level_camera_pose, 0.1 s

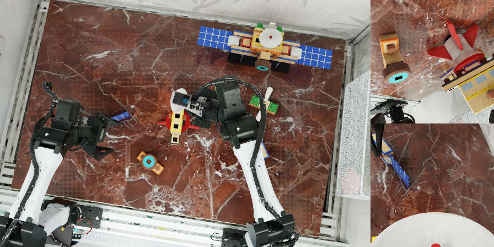R -4 1079 249, -72 61 33, 28 -18 94, 11. L -216 1191 170, 68 73 9, 32 -40 86, 84. Camera 1361, 0 98 17, 100 0 0
R499770312428561533528482594011 L446798292568573509532460586084

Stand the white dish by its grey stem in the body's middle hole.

R503780307432573507513503599000 L440801295561577520534452581086
